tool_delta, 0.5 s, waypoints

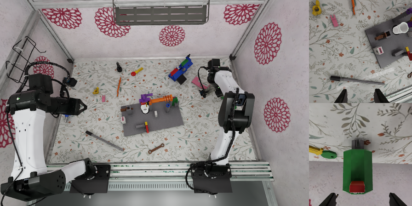R 393 811 472, 60 79 9, -13 -1 99, 59. L -334 638 293, 29 89 35, 95 -23 -22, 34. Camera 905, -1 90 44, 100 2 0

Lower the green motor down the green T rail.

R495496512502497500501 L500500500500500500501
